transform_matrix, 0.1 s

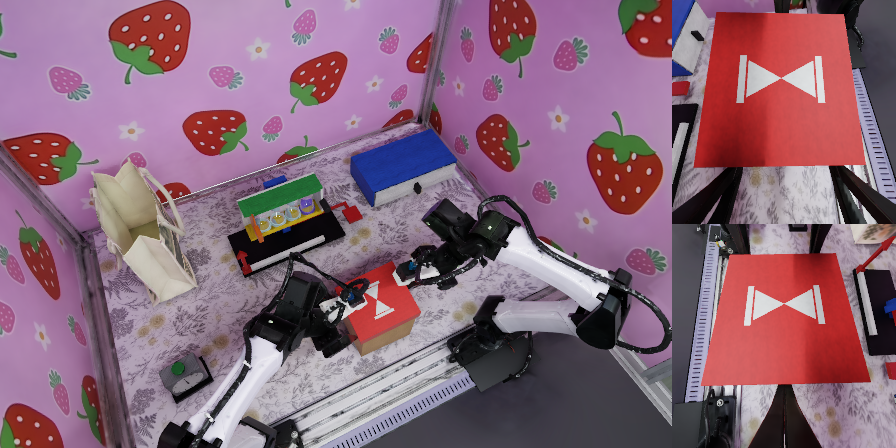R 141 -143 187, 9 59 -80, 100 -2 9, 0. L 143 28 164, 4 -69 -72, -100 2 -8, 89. Camera -185 196 1096, 50 -24 -83, -43 -90 -1
right matrix: -0.036 0.995 0.089 0.141 0.808 -0.024 0.588 -0.143 0.588 0.093 -0.804 0.187; gripper: 0.000
left matrix: -0.066 -0.997 0.043 0.143 -0.725 0.019 -0.688 0.028 0.685 -0.077 -0.724 0.164; gripper: 0.089

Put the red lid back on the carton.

right matrix: -0.048 0.994 0.093 0.143 0.797 -0.018 0.604 -0.139 0.603 0.104 -0.791 0.189
left matrix: -0.094 -0.994 0.061 0.147 -0.689 0.020 -0.725 0.019 0.719 -0.111 -0.686 0.174; gripper: 0.090
